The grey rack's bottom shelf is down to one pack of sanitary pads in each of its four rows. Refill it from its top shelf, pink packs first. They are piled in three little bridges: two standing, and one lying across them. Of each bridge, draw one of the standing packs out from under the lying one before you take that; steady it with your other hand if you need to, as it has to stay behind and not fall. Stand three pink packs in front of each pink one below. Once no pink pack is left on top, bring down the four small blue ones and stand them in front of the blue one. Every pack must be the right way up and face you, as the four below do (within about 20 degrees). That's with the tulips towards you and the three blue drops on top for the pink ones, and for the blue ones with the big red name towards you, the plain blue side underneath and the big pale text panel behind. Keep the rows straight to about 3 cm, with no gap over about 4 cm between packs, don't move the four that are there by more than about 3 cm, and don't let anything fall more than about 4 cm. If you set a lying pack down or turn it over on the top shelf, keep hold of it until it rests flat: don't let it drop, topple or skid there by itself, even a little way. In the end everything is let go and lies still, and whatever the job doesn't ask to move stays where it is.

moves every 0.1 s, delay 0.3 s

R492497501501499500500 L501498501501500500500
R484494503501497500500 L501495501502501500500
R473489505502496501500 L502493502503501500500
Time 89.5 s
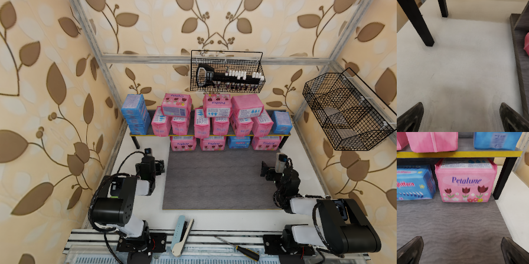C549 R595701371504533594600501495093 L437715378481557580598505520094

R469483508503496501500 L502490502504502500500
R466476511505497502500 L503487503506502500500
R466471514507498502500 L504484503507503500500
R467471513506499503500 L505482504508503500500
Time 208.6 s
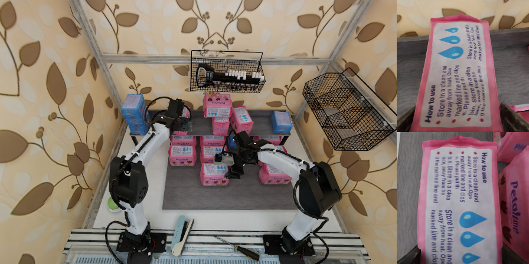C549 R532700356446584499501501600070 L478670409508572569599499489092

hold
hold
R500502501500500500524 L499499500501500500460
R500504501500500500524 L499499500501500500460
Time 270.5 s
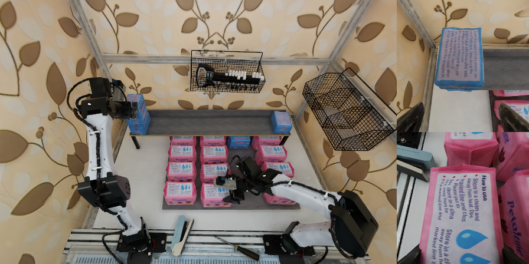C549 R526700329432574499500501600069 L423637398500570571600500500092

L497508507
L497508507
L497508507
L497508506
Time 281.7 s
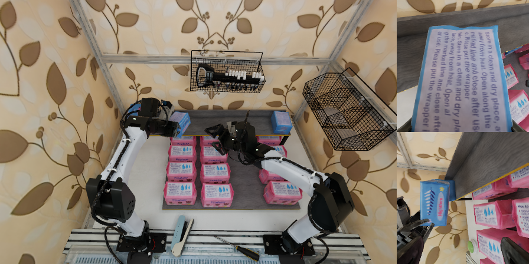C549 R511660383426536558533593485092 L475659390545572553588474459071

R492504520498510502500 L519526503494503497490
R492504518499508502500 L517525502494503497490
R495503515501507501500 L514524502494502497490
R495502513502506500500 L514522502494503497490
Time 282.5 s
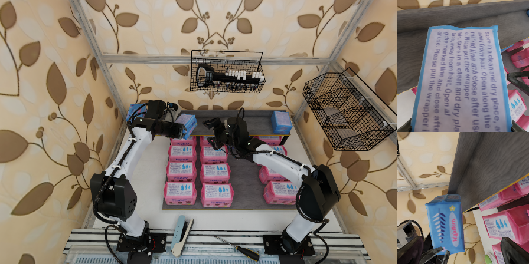C549 R509660390432537563525593473092 L481662390551571549585470456071

R496504509503504499500 L511522501494502498490
R497502508504503499500 L509520501494501499490
R497501508504503499500 L508520501494501499490
R497501508504503499500 L508520501494501499490
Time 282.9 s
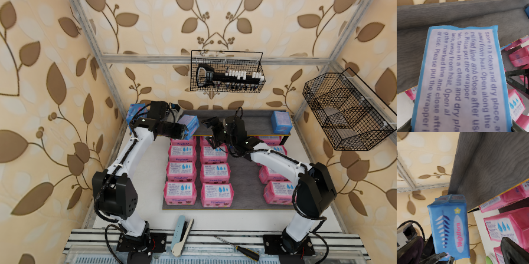C549 R507661392432537563525593472092 L483664390552571548583469455071

R497501508504503499500 L508520501494501499490
R497500507504503499500 L507518500495501499490
R498497505504502500500 L504512499496501499490
R499493504504501501500 L502503500
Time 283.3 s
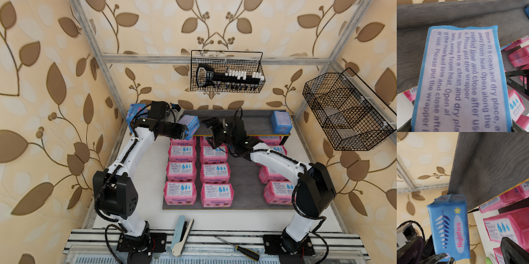C549 R507662392433538564525593472092 L484666390553571546583468455071

R500493503503501501500
R500495502 L500498501
L500498501
L499498501
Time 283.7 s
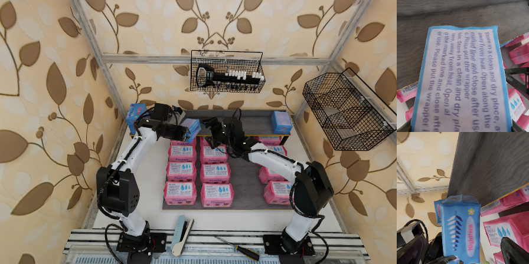C549 R506662394434536566525593474092 L485669390554573543583465455071

R500502499 L499498501
R500502499 L499498501
R500502499 L499498501
R500502499 L499498501
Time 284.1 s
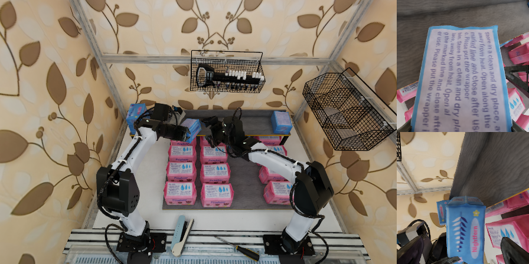C549 R506661394434535567524594475092 L485669390554572543582465455071

R500502499
R500502499 L500498501
R500502499
R500502499
R500502499
R500502499
R500502499
R496505502500498499500
R491508506500497498500
R486509510500497498500
R483508513
R482507513
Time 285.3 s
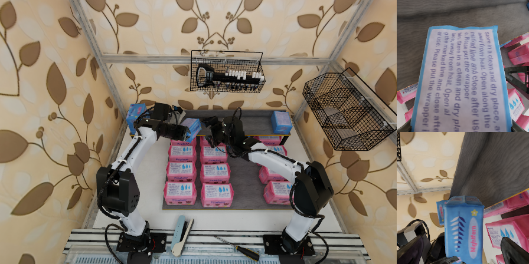C549 R506661394434535566525594475092 L485669390554572543582465455071

R483505512
R486504510
R489503508
R491502506
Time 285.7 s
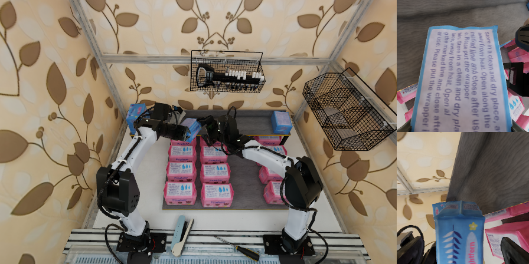C549 R501665399434536566526593475092 L485669390554572543582465455071

R492502505
R492503505
R492504505
R492504505
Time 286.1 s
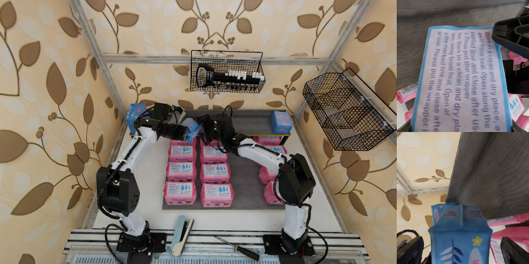C549 R498666402434536565526593475092 L485669390554572543582465455071

R493504504
R496503502
R498502501
R499501500499499500460
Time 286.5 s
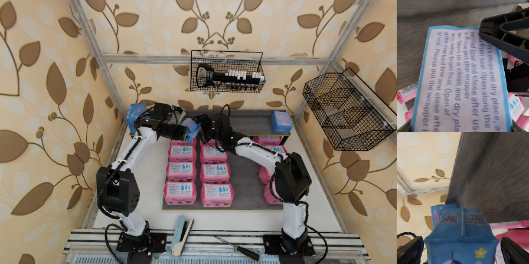C549 R496667404433536565526593475092 L485669390554572543582465455071

R499501500499499500460
R498501500499499500460
R499500500500499500460
R499500500500500500460
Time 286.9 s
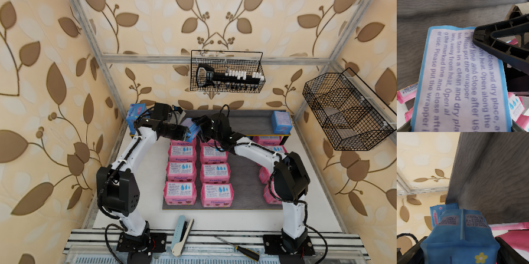C549 R496667404433536565526593475067 L485669390554572543582465455071

R499499500500500500460
R500499500500500500460
hold
hold
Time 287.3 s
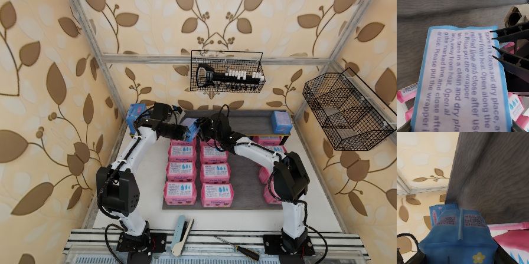C549 R495668404433536565527593475057 L485669390554572543582465456071

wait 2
L500501499501500501522
R500500500 L500501500501500501522
L500501500501500501520
R499498501
R499497501 L497498498
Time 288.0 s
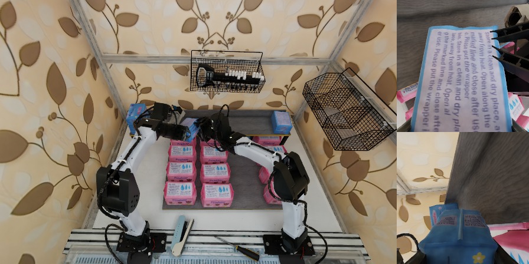C549 R495668404433537564527593475057 L485669390554572543582465455091

R499497501 L495495496
R504498507499502500490 L493492493
R510499514498503499490 L490488491
R520500522495506497490 L488483487
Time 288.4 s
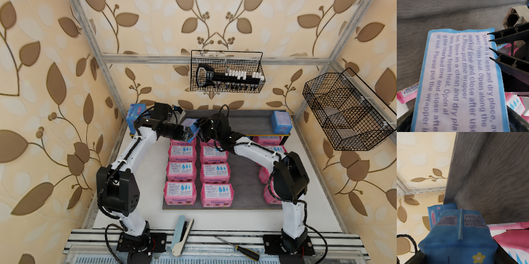C549 R495668404433538564527593474057 L485669390554572544582466455092

R530503525493507494490 L485478485
R542505522489510492490 L483473484
R548507516487511491490 L482471484
R549508503485512489490 L484472483
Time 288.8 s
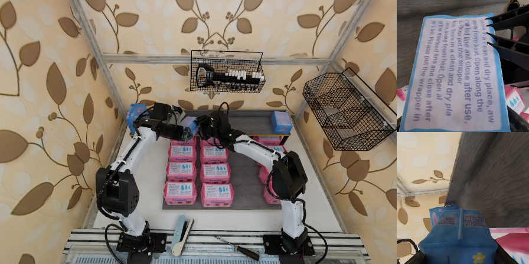C549 R496667407435539565527592473057 L484668389553573543582466455092

R549507494483514489490 L484475482
R550504486483515489490 L481479485499498499500
R552496481484516490490 L479482488499497500500
R555488477485516491490 L477484492500495501500
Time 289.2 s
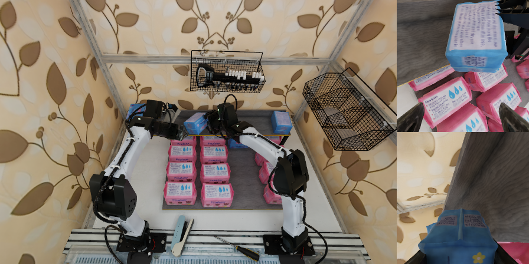C549 R509667413445550566531586461057 L479662386552573545583468455092

R556481475487517491490 L476486495501494502500
R556480473488517491490 L474488496501493503500
R556484471487518491490 L472488498502492504500
R556491470486518490490 L471488499503491504500
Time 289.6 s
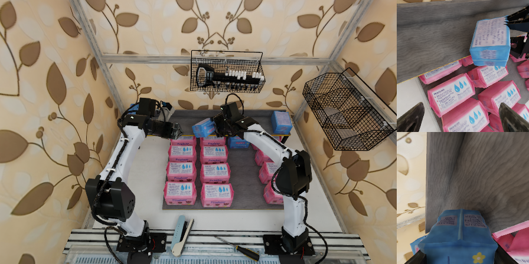C549 R520672409459567562535574443057 L473658385550573546585468458092

R557496470485518490490 L471488500503491504500
R557500469485518489490 L472489500503491505500
R557501468485518489490 L472490501503491505500
R557502467485517489490 L471489502503491505500
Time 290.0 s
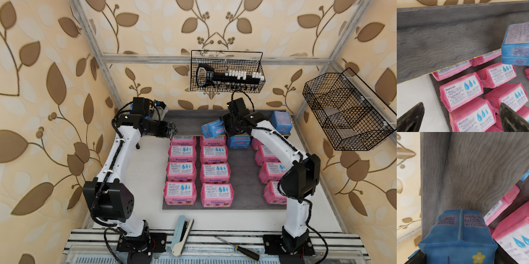C549 R533669404473577558532564430057 L466657386544574550589472463092

R556502467485517489490 L470488502504490505500
R555503468486517489490 L470487503504490505500
R553505469486517489490 L471487503504491505500
R549508470486517489490 L471487504505491505500
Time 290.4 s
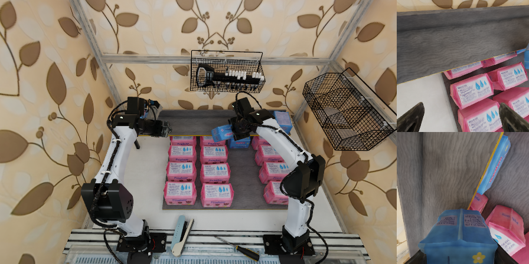C549 R546672398488586549527550418057 L459657388537575554592477470092

R547510471487516489490 L471487504505490505500
R542515473487515489490 L471487505505490505500
R539521475486515489490 L471487505505490505500
R533529477486514489490 L470486506506490505500
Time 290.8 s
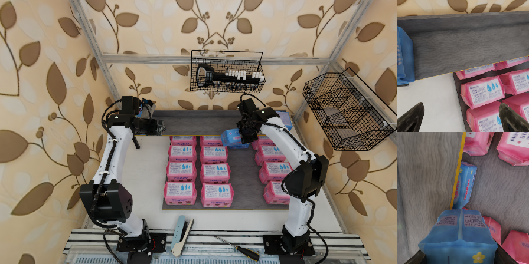C549 R558675392501593537518537409057 L451657390528576559596482478092

R529538478485514488490 L469486507506490505500
R523547480484512488490 L469486507506490505500
R519551482484512488490 L470486507506490505500
R517549485485510489490 L471486507506491505500
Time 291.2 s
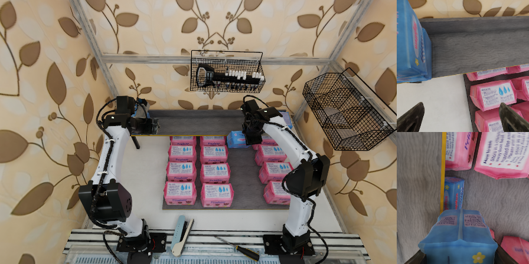C549 R564677390508594533511532406057 L445656391520576561598487484092

R516543487488509490490 L474487507505491504500
R516536489490508490490 L477488507505492504500
R516530489492507491490 L480489506505493503500
R516526491493506492490 L481492506504494503500
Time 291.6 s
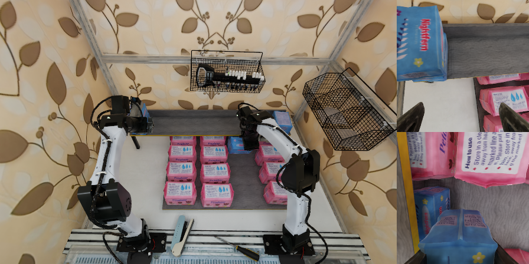C549 R565690389515596522504521402057 L437655393512575565599491491092

R516523490493505492490 L482493505503494502500
R516521489492504492490 L484494504503494502500
R516519487492503492490 L487494504503495501500
R516518487492503492490 L487494505503495501500
